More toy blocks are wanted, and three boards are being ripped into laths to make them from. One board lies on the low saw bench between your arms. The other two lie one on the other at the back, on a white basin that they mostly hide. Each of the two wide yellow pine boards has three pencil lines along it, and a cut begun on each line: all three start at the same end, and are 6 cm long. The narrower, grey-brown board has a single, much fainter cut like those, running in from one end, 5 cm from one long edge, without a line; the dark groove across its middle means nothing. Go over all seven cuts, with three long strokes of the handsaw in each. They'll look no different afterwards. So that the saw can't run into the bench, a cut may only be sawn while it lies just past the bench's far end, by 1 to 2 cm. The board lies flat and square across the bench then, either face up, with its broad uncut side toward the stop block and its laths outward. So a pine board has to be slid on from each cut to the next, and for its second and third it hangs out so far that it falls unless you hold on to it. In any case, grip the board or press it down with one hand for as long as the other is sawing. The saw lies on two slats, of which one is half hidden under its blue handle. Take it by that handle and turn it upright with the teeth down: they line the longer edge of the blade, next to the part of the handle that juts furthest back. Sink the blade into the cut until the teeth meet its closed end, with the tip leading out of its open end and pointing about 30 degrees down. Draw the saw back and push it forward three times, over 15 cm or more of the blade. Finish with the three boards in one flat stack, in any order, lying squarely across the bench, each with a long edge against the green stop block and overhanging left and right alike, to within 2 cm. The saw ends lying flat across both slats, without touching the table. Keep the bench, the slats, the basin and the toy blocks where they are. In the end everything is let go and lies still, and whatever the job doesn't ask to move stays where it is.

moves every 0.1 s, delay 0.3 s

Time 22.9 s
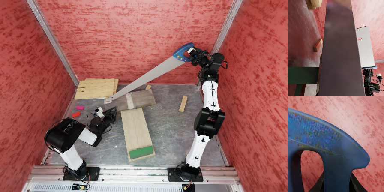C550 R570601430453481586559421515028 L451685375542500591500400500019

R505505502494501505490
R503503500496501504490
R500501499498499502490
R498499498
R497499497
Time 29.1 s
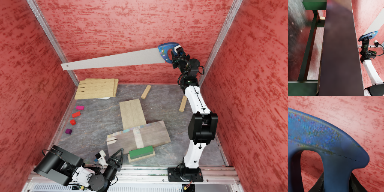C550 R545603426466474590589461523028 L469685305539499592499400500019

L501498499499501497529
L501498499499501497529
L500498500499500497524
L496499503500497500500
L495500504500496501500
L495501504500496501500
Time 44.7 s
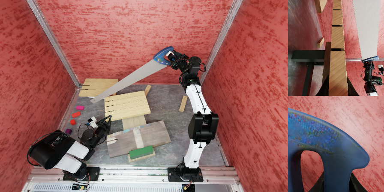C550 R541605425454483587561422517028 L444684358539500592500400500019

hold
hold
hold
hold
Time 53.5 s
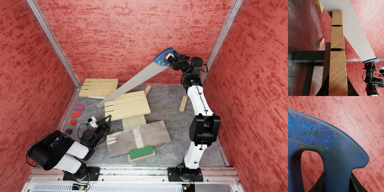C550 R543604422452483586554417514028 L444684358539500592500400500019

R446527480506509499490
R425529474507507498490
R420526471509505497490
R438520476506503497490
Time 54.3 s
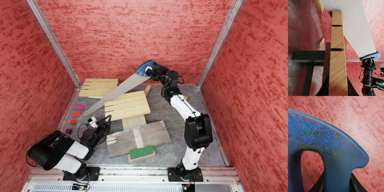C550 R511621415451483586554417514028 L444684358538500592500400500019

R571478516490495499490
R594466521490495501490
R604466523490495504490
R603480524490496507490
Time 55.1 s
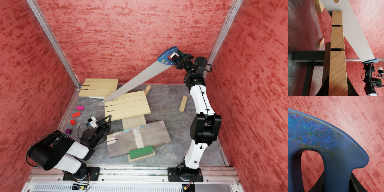C550 R551603424452481586556418513028 L444684358539500592500400500019

R517492499500500506490
R504488496501499505490
R501487495501499504490
R502490496499500504490
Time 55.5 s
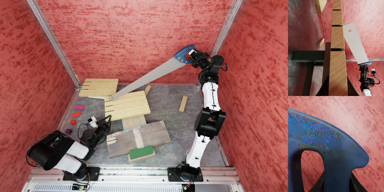C550 R573605430455482588562423516028 L444684358539500592500400500019

R503495498498500505490
R504497499497501505490
R504497499497501505490
R504498499497501505490
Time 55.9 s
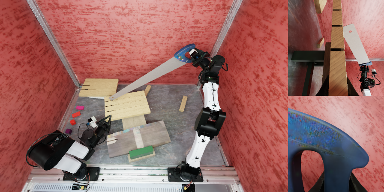C550 R573603429454479586561422514028 L444684358539500592500400500019

R504498499497501505490
R504498499497501505490
R503498499497501504490
R501499499497500503490
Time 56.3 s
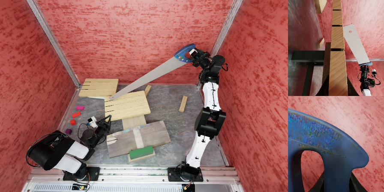C550 R573603429454479586561422513028 L444684358539500592500400500019

hold
R499498498
R498497498
R498496498
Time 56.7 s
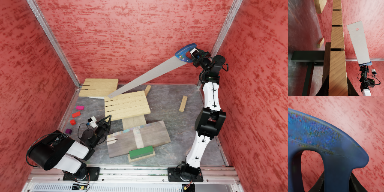C550 R574603429456479587564424514028 L444684358539500592500400500019

R498497498
R498498498
R498498498
R499498498
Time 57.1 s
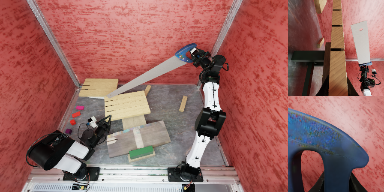C550 R574603429456480587565425516028 L444684358539500592500400500019

R495498498502501499490 L501484501506500496490
R491497497503501498490 L502467501511501492490
R478497496503502498490 L501465506512501492490
R469498494504502497490 L501464511512502493490
R456498493505501497490 L498463523513501494490
R451498492506500496490 L496462534514500494490
R453499492505501496490 L496462532514500494490
R457500493505502496490 L497460525515500494490
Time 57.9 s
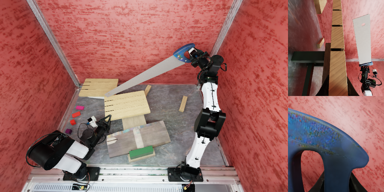C550 R569603428457480588565425515028 L443684359538500592500400500019

R460501494505503497490 L502461512515502495490
R460503494504502497490 L506461505515504495490
R468504495503501497490 L508482502508505499490
R476503495503500497490 L507503501501505502490
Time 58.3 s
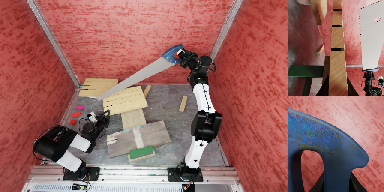C550 R553603426454480587564424516028 L440684368533501594500400501019

R488501496503501497490 L507502501501505502490
R495500496503501498490 L507501500501505502490
R498499497504502498490 L508501500501504502490
R499499497504501498490 L508500500501504502490
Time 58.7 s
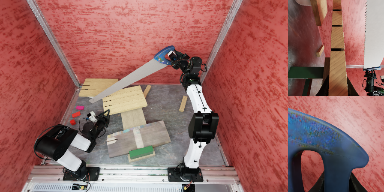C550 R541605425452481586563424518028 L439684369533500594500400501019

R498498496504501498490 L507500500501504502490
R498497496504501498490 L507500500501504502490
R497496496504500498490 L507500500501504502490
R499494497504500498490 L507500500501504502490
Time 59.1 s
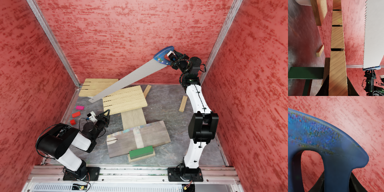C550 R542605426454481587563424517028 L439685369533500594499400500019

R498494497503500499490 L506500500500504502490
R498496498 L505500500500503502490
R499498498 L505500499500503502490
R499500500 L505500499500503502490
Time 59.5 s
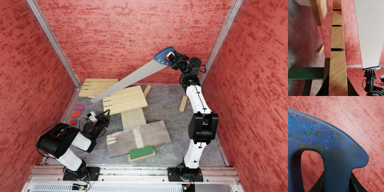C550 R542605425454480587562423515028 L440685369534500594500400500019

R499502501 L505500499500503502490
R499503501 L504501499
R499503501 L503501499
R499503501 L503502498
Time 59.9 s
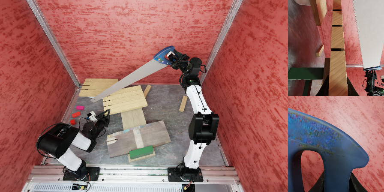C550 R542604424454479586561422513028 L440684370534500594500400500019

R499503501 L503502498
R500503501 L503502498
R500502501 L503502498
R501502501 L503503498
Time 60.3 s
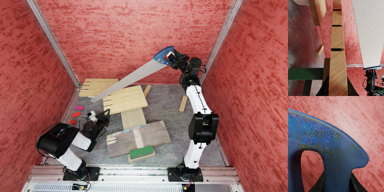C550 R541604424454479586561422513028 L440684370534499594501400499019

R501502501 L502503498
R501502501 L502504498
R500502501 L502504498
R501502501 L502504498
R501502501 L502504498
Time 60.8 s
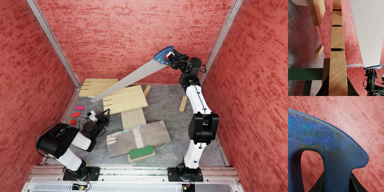C550 R541604424454479586561422514028 L440684370535499594502400498019

R500501500 L502488499504501497490
R498500499500499500490 L501472501510500495490
L502464499512500494490
L503457497515499494490
R499499499 L503458497515499494490
R499499499 L501460498514499493490
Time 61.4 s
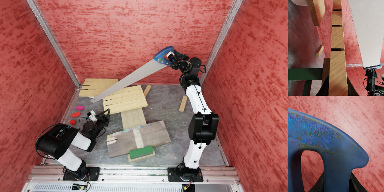C550 R541604424454479586561422514028 L440683370535499594502400498019

R499500499 L496485500506497495490
R499499499 L494508501497496498490
R499499499 L494507501498496498490
R499498498 L494507501498496498490
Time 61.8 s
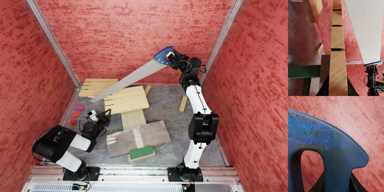C550 R541604424454479586561422514028 L442682369537499593505400497019

R499499499 L494507501498496498490
R499498499 L494507501498496498490
R499498499 L494506501498496498490
R499498499 L494506501498496498490
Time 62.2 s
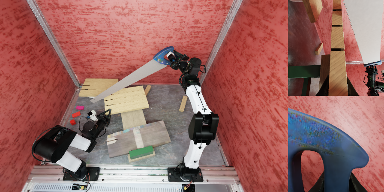C550 R541604424454479586561422514028 L442682369537499593505400497019

L494504501498497499490
R500498499 L494503501499497499490
L495502502
L495502501
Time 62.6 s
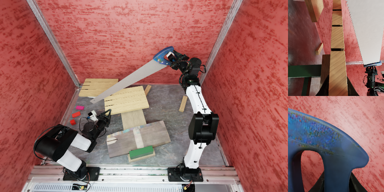C550 R541604424453479586561422515028 L442683368537499593503400498019

L496501501
L496501501
L496501501
L496500501
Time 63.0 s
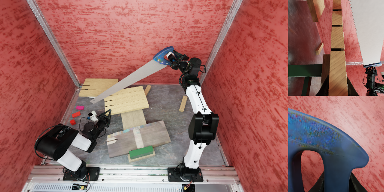C550 R541604424453479586561422514028 L442683368537499593502400498019

L497500501
L498500501
L498500500
L498501500
L498500501
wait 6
R502502502501499499490 L499500500
R504502504 L500500500
R505502506502499497490
R504503508501500495490
R505503508502501494490
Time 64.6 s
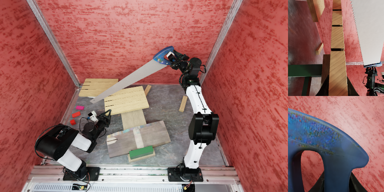C550 R541604424453478585561422514028 L442683368537499593502400498019

R505502508503502494490
R499507506503503495490
R493509504503503496490
R485514498503504497490
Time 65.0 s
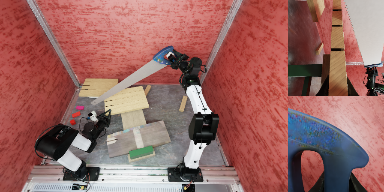C550 R540603423451478584559421514028 L442683368537499593502400498019

R478519493503504497490
R471518487504504497490
R470513484505503496490
R471511483506504497490
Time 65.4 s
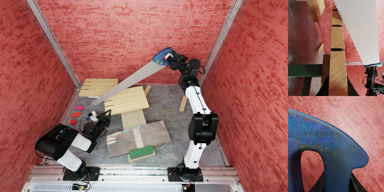C550 R538606423451477584559420513028 L442683368536499593502400498019

R473511483506505497490
R472512484506504498490
R470512484506503498490
R471512487505502497490
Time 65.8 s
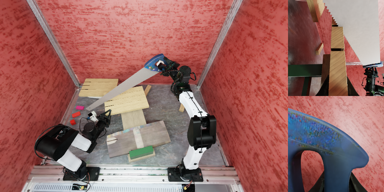C550 R526613417451478584558420513028 L442683368536499593502400498019

R472513489503501497490
R477510495503500496490
R481508501502499496490
R487505505502499496490
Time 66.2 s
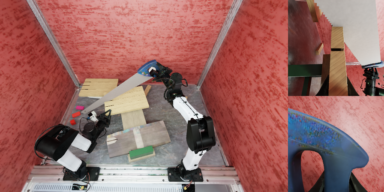C550 R516619412452478585558419511028 L442683368536499593502400498019

R490506509501498497490
R491506509500498497490
R492506509501499497490
R492506509501499497490
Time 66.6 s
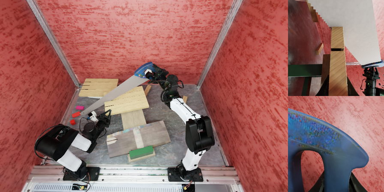C550 R512621411452479585557418511028 L442683368536499593502400498019

R492506509501498497490
R492506509501498497490
R492506509500499497490
R493506508
R497503505
R500500502
R502500501
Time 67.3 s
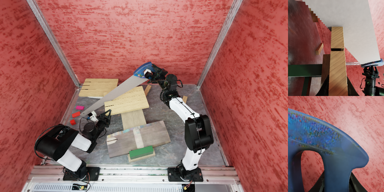C550 R510622412451479585556418512028 L442683368536499593502400498019

R502501501
R502501501
R502501501
R502501501
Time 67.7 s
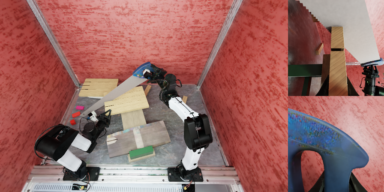C550 R509622413450480584555417512028 L442683368536499593502400498019

R502501501
R501501501
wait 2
R509500504498498498490
R517499507496496497490
R541488514494495498490
R563481520491495499490
R580474523491496500490
R585473524491497500490
R569479519493499501490
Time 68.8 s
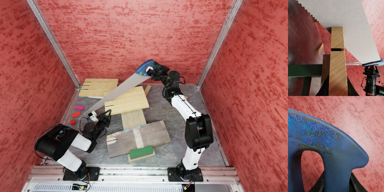C550 R517617415449480584554417513028 L442683368536499593502400498019

R554486515495501501490
R520501505498503501490
R496510498501505500490
R465525489503506501490
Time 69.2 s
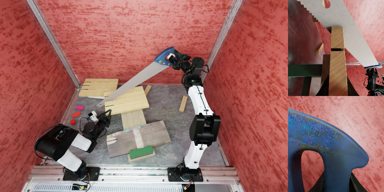C550 R544602422451480585554417512028 L442683368536499593502400498019

R442533481505508500490
R423532473507506499490
R419528470509504498490
R438522475507502498490
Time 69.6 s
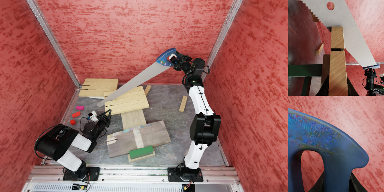C550 R542608422453482586556419514028 L442683368536500593502400499019

R456521482504500498490
R489509493500498498490
R511504501496496498490
R542492511493495499490
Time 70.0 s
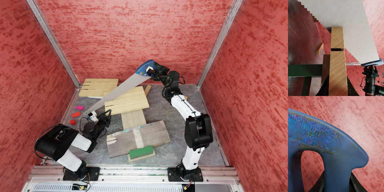C550 R512621415450481584554417513028 L442683368536499593502400499019

R566480518491495499490
R583470521492496499490
R586470522492497500490
R570479518494500501490
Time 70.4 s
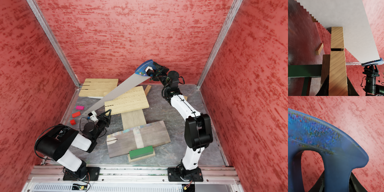C550 R516618416450481584554417514028 L442683368536499593503400498019

R555487515496502501490 L500502499
R520502506498503501490
R496510499501505500490
R466524490503506500490
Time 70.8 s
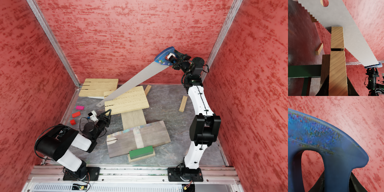C550 R544602422451480585554417512028 L442683368536498593503400497019

R444533482505508500490
R424534474507506499490
R419529471509504498490
R437522475507502498490 L501498500
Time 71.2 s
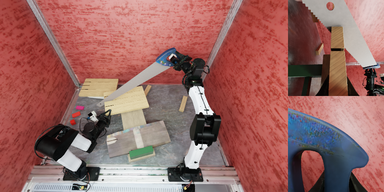C550 R542608422452482586556419514028 L442683368536499593502400499019

R455520481504500498490 L501498500
R489508492500498498490 L501498500
R512502501496496499490 L501498500
R543490510494496499490
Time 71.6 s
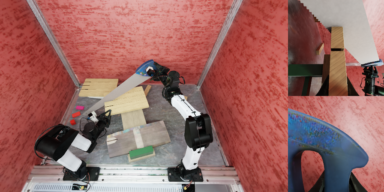C550 R512621415450481584554417514028 L442684368536500593501400500019

R567478517492495499490
R584468521493497499490
R587468522492498500490
R568479518494499501490
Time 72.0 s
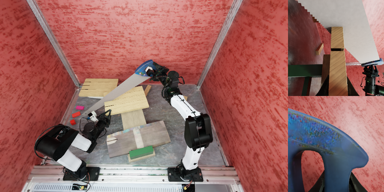C550 R516618416449481584554417514028 L442683368536499593502400498019

R553488515495501501490
R520504506498503501490
R496511499501505500490
R465525490503506500490
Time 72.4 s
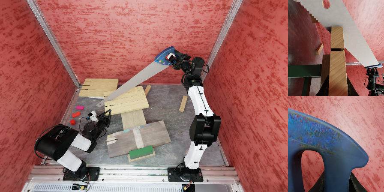C550 R544602422451480585554417512028 L442683368536499593503400497019

R443532481505508500490
R424533473507506499490
R419528470509504498490
R437522475507502498490
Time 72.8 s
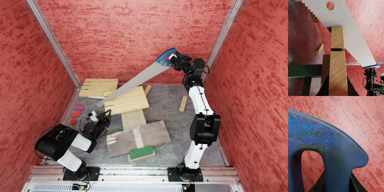C550 R542608422452482586557419514028 L442683368536499593502400498019

R455520482504500498490
R488508492500498499490 L500498500
R512503500496496499490
R544490510493495500490
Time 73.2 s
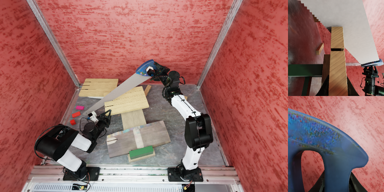C550 R512621415450481585554417513028 L442684368536500593501400499019

R569477517491494500490
R592467522491494502490
R601468525491494504490
R599483527491495507490
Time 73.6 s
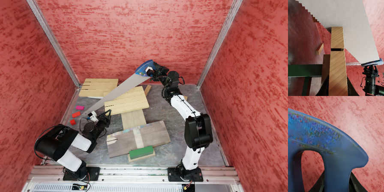C550 R517618416450481584554417514028 L442683368536499593502400498019

R597496528491496510490
R581507523492498510490
R567510518493499510490
R538506509496500508490
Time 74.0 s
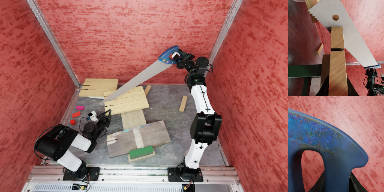C550 R552601424451478584556418512028 L442683368536499593503400497019

R516499502499499507490
R503496499500499505490
R501496499500499505490
R502500501498500505490
